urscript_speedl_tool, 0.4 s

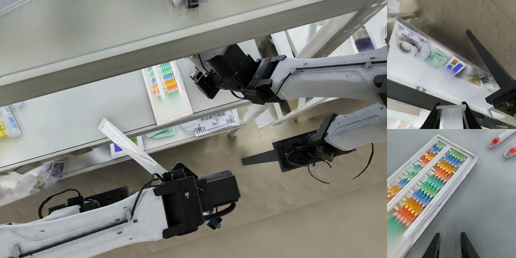R 7 643 269, -56 74 39, 58 1 82, 27. L -47 611 -27, -12 99 11, -63 0 -78, 27. Camera 685, 0 98 17, 100 0 0

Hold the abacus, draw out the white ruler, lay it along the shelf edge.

speedl(in_tool([-0.019, -0.003, -0.092, 0.03, 0.01, -0.03]), a=5) # right
rq_move(25) # right
speedl(in_tool([-0.106, -0.024, 0.032, 0.00, -0.01, -0.46]), a=5) # left
rq_move(255) # left
